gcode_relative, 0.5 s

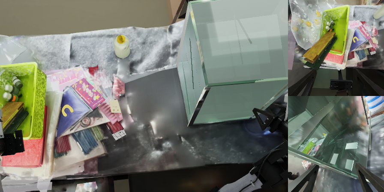R 310 -523 173, 79 57 -23, 35 -71 -61, 92. L 271 359 313, 47 2 -88, 2 -100 -2, 92. Camera -11 -49 1431, 31 -4 -95, -11 -99 0

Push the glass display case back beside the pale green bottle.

T1 G91 G1 X5.8 Y8.0 Z-2.3 A-0.7 B0.9 C0.4 S92.0
